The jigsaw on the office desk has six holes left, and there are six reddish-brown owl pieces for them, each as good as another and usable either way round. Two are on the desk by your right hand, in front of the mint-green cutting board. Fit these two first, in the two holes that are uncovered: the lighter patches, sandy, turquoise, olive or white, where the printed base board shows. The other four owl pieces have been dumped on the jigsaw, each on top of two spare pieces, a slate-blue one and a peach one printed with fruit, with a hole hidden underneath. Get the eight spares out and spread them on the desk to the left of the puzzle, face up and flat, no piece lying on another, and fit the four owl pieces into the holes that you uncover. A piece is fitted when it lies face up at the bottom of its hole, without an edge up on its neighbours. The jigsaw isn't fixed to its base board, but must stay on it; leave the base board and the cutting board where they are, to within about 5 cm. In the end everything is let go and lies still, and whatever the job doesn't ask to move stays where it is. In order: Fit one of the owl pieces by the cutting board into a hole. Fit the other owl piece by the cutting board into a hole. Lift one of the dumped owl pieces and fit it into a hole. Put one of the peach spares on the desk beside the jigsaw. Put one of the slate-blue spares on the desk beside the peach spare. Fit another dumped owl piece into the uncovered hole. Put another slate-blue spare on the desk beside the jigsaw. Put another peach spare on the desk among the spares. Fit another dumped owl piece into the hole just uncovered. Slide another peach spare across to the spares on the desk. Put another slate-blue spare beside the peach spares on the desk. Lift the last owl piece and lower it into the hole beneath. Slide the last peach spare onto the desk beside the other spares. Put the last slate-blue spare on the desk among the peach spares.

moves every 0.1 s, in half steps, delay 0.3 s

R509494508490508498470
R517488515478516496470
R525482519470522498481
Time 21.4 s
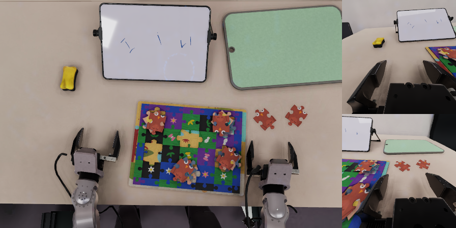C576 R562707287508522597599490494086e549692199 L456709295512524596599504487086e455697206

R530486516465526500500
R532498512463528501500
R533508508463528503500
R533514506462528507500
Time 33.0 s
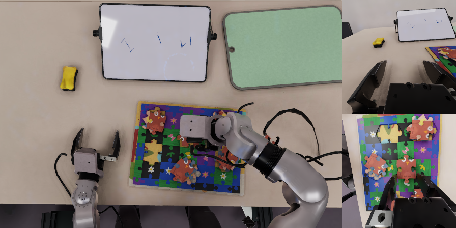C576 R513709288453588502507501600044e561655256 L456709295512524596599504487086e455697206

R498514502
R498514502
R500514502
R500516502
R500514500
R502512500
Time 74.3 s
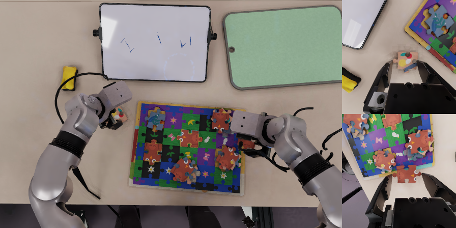C576 R546707288468594507526502596067e572646245 L464712303524596513553498415056e444656257

L498508502
L498504502
hold
hold
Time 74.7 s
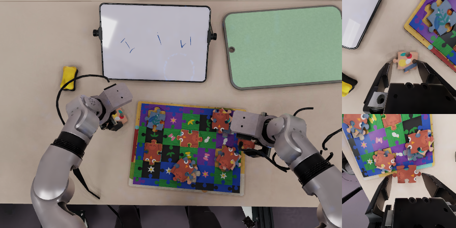C576 R546707288468594507526502596067e572646245 L464714303525596512552497415056e444657257

hold
L498500502500498500514
L498500502500498500510
L500500500500498500506
hold
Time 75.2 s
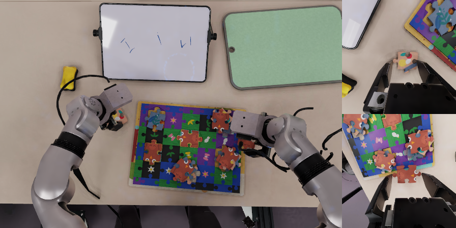C576 R546707288468594507526502596067e572646245 L464715303525596512553497415057e444658257

hold
hold
L500482500
L500466500
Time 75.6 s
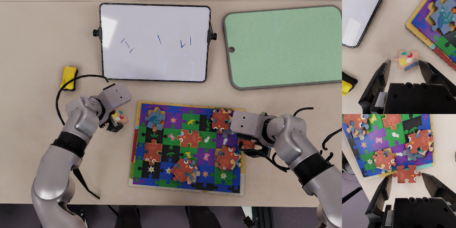C576 R546707288468594507526502596067e572646245 L464715303524596513554498416065e444658257

L519458497500486500500
L540460495500472500500
L552470491498460498500
L554474492498458498500
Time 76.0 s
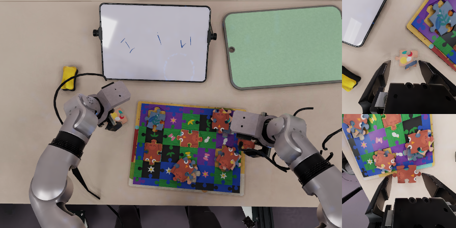C576 R546707288468594507526502596067e572646245 L464712303523596513555499416065e444656257

L555484490498458498500
L553496487498458498500
L553502487498456498500
L552498491500456498500
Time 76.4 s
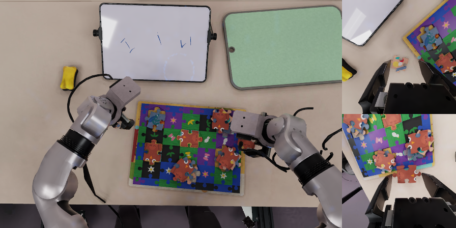C576 R546707288468594507526502596067e572646245 L472707303519596519572499430065e447656258

L546496494501458496500
L538496495501464496500
L534498494501472496500
L529498495501478496500
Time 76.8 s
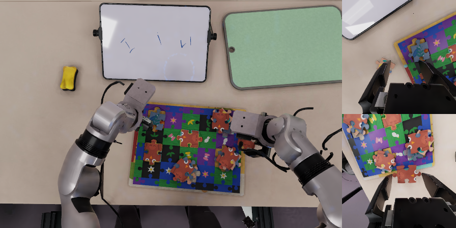C576 R546707288468594507526502596067e572646245 L482709302513596523587500451065e454664260

L521500498501482496500e509510498
L518500499501486496500e502504498
L519504497500488500500
L523506494500490500500
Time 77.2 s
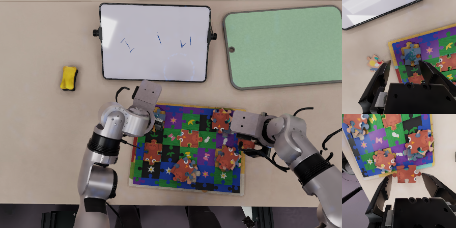C576 R546707288468594507526502596067e572646245 L487709301509596525594499467065e461670259

L523506494500488498500
L517504497500492498500
L514498501
L508496501
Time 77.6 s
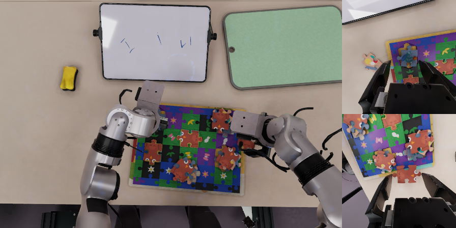C576 R546707288468594507526502596067e572646245 L490710301507596526597500476065e462671259

L508496499
L506496499
L508496499
L506496501
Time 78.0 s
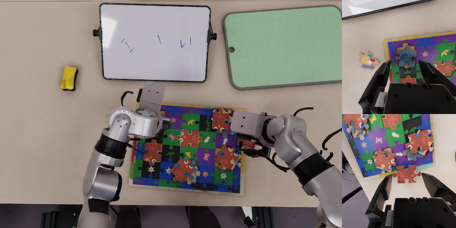C576 R546707288468594507526502596067e572646245 L491711301506596526598499479065e462672258

L504498501
hold
hold
hold
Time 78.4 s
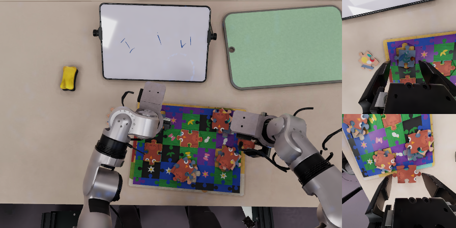C576 R546707288468594507526502596067e572646245 L491710301507596526598499479065e463672258

hold
L500504502
L499510504502502500500
L497514506
L495516503502502500500
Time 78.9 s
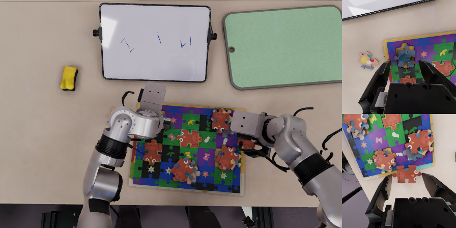C576 R546707288468594507526502596067e572646245 L491710301507596526598499478065e463672258

L494514501
L494514501
L494512499
L494510499
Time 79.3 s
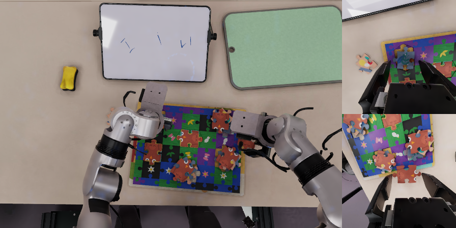C576 R546707288468594507526502596067e572646245 L492712302508596527597498476065e462672258

L494508499
L494506499
L494506499
L494506499
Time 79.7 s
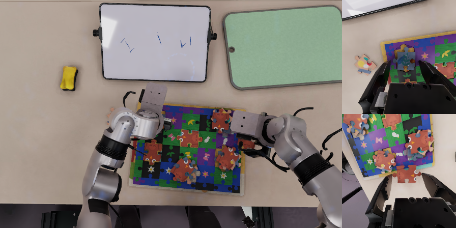C576 R546707288468594507526502596067e572646245 L492713302509596527597498476065e462672258

L494506499
L496504497
hold
hold
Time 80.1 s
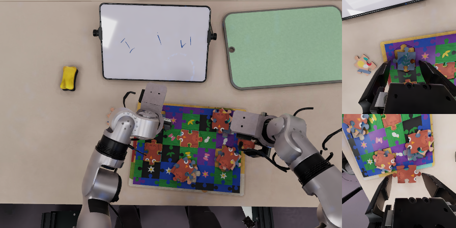C576 R546707288468594507526502596067e572646245 L492713302509596527597498476065e462672258

hold
hold
L502500500500500500494
L502500500500502500494
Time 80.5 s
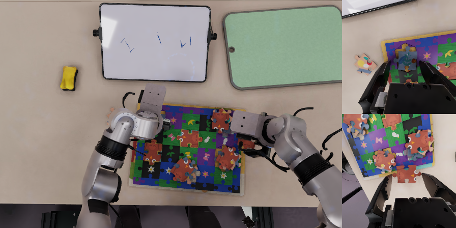C576 R546707288468594507526502596067e572646245 L491714302508596527597499477065e462673258

L502500500500502500487
L500500500500500500487
L498500500500500502487
L500498500500500500487
L502498500500500500494
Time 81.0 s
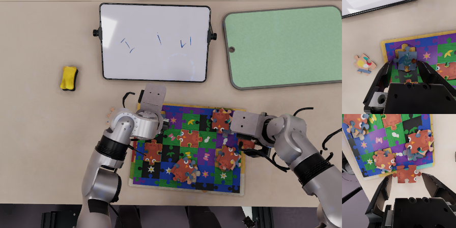C576 R546707288468594507526502596067e572646245 L491714302508596527597498476055e462673258

L502498500500500500494
L500500500500500500494
L500500500500500500504
hold
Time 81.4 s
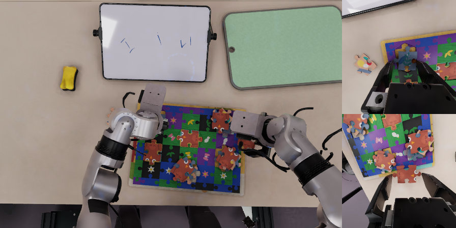C576 R546707288468594507526502596067e572646245 L491714302508596527597499477053e462673258

hold
L500484500
L500470500
L476472485500510498500
L451482470498520498500
L435490466500526498500
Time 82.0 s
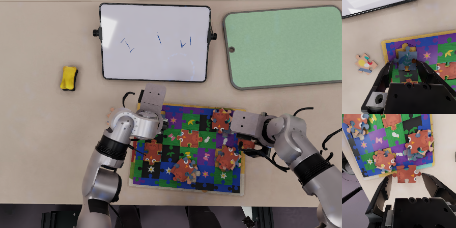C576 R546707288468594507526502596067e572646245 L491713302507596527597499477053e461672258

L464494477501520496500
L488496488501512496500
L505500495e488496498
hold
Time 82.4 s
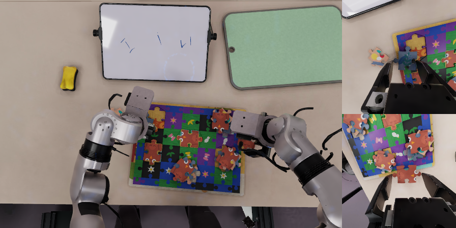C576 R546707288468594507526502596067e572646245 L482710298509596525595500468053e455673256

hold
hold
L498498502
hold
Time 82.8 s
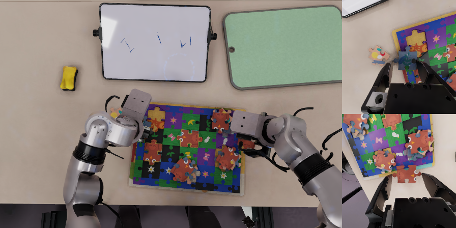C576 R546707288468594507526502596067e572646245 L482710296512596524593497464053e453673256

hold
hold
hold
hold
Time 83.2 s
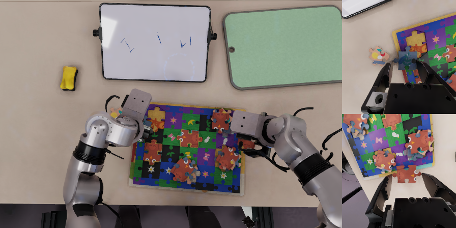C576 R546707288468594507526502596067e572646245 L482710296512596525593498464053e453672256

L474500487500506500500
L474500489
L481500490e471490491
L505502495e488492498
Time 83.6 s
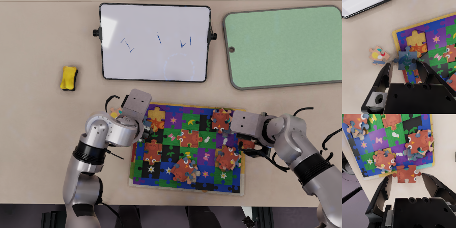C576 R546707288468594507526502596067e572646245 L481709296512596525593498464053e452672255

hold
L504502499
hold
hold
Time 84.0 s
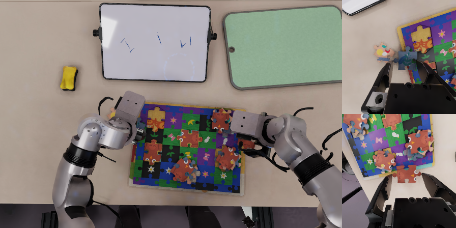C576 R546707288468594507526502596067e572646245 L478709295512596525593498462053e448671254

hold
L472500485500502502500
L447500470500504502500
L444500463500508502500
L462506462500510500500
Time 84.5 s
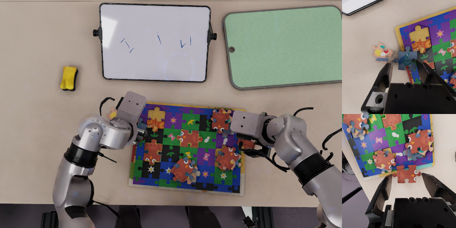C576 R546707288468594507526502596067e572646245 L478709294513596525592497462053e447671254

L471510468498510498500e461490468
L466508477500506500500e461484470
L466508484
L483512483500504500500
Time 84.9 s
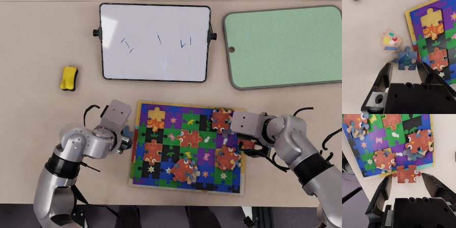C576 R546707288468594507526502596067e572646245 L469710289513596524591498458053e439670249

L480510486
L487504494e482482487
L492508497e485480491
L496516497
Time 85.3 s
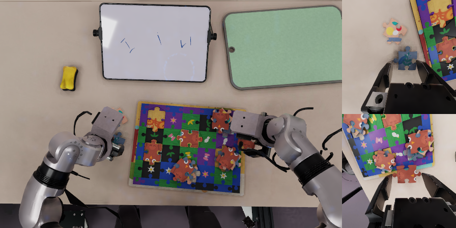C576 R546707288468594507526502596067e572646245 L464711285513596523590498456053e434668244

L507524495
L496520499
L498518498
L498512500e496492499
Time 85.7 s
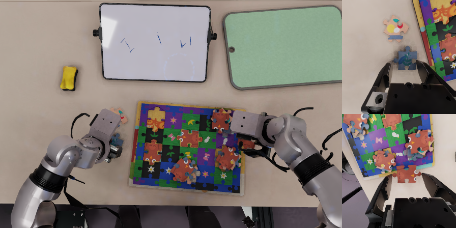C576 R546707288468594507526502596067e572646245 L463712285514596524590499456053e432666243

L498508498e496492499
L496506497
L503504496
L501504496
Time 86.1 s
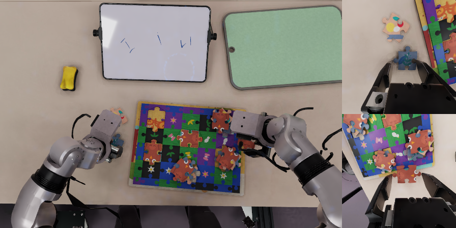C576 R546707288468594507526502596067e572646245 L462714285513596525590499456053e432666243

L498502498
hold
hold
hold
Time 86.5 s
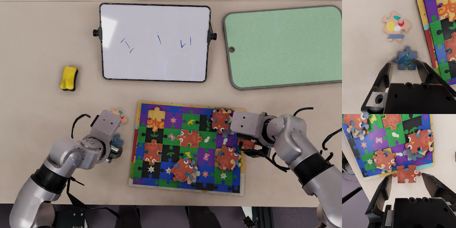C576 R546707288468594507526502596067e572646245 L462715285513596524590499456053e432665243

R527492499500516500500 L498502500500500500514
R555486498500532500500 L500502500500502500510
R576494498500542500500 L498484500500502500506
R577508502502544500500 L498466502
R550508503502530500500 L515460495500516500516
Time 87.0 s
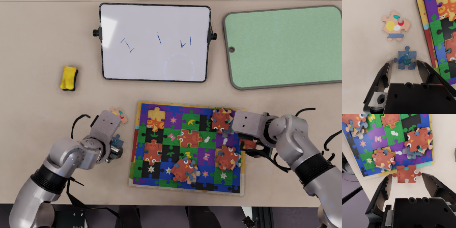C576 R549707287469595508531502595067e572646244 L463715285514596524590498456059e431665243

R522502504502514500500 L534464490498532498516
R503496505 L541470485498544500510e503468515
R502498502 L539474487500546502500e505464517
L538480481499546504500
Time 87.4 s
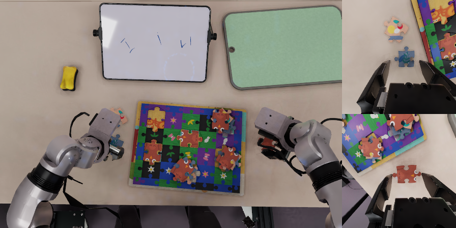C576 R560708287472595514550502587067e575645241 L464710284515596523587498451072e431663244

L540482481498546502500
L540484483500546502500
L539488485500546502500
L539498487500548502500e512472514
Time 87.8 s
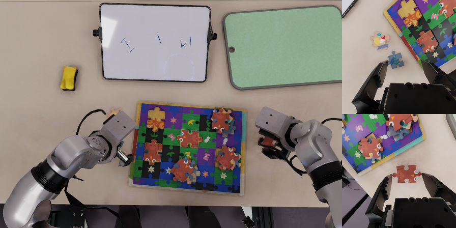C576 R560707287472595514550502586067e575645241 L471705281522596518571497430077e432657246

L541502489502548502500e513474517
L539510485500546502500
L540512483500546502500
L541508487502546500500
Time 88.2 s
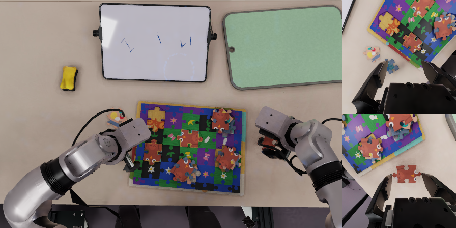C576 R560707287472595515551502586067e575645241 L477702278526596511549497413077e434654249

L541506489502548500500
L541508489502548500500
L540508491502548502500
L538508491502546502500
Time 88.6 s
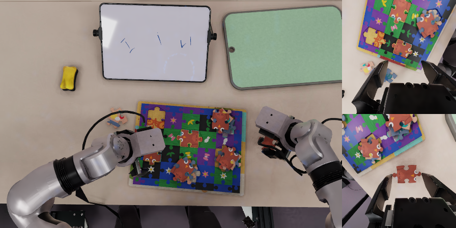C576 R560707288472595515551502586067e575645241 L484703274528596503523496403077e437651252

L538506491502546500500
L538506493504544501500
L540506493504546501500
L540506493504546501500
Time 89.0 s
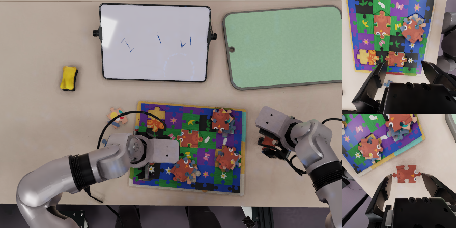C576 R560707288472595515551502586067e575645241 L490705271528596494494496400077e441651255

L538508495502546500500
L536508494502544500500
L531506498504538501500
L525504498504530501500
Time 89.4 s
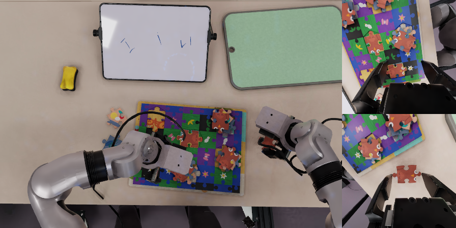C576 R560707288472595515551502586067e575645241 L496706268526596487467496406077e446651258

L520504502504524501500
L518504503504520501500
L516504503504518501500
L516504503504516501500
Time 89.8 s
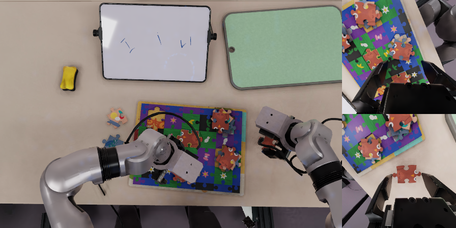C576 R560707288472595515551502586067e575645241 L501708267523595481447496415077e451652261

L516504503504516501500
L514502503504514501500
L507500505504508501500
L503498507
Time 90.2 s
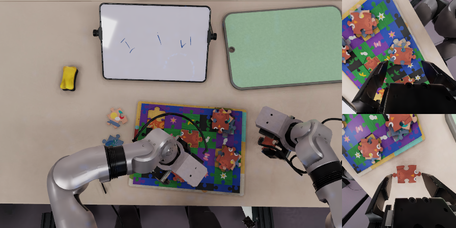C576 R560707288472595515551502586067e575645241 L503709266521595479438496421077e454653262

L503498507
L503498507
L503496507
L501496504
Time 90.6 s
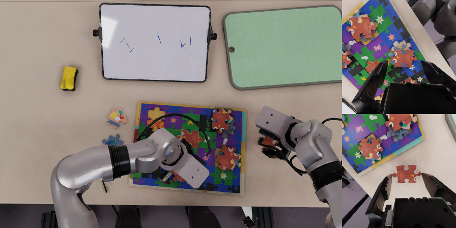C576 R560707288472595515551502586067e575645241 L504710266520596478435497424077e455653262

hold
hold
hold
L500506500
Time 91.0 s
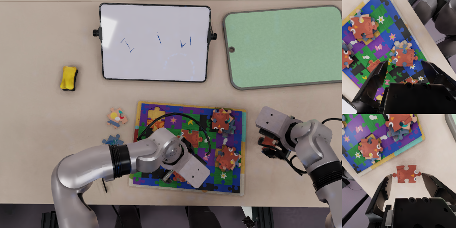C576 R560707288472595515551502586067e575645241 L504709266520596479435497424077e456653262

L503510496502498500500
L503514496
L501516494502496500500
L499514494
L499512494
L499510496
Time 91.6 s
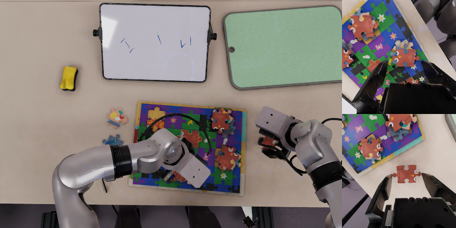C576 R560707288472595515551502586067e575645241 L505710267520596481436498424077e456653262

L499508494
L501506496
L501506496
L499506496
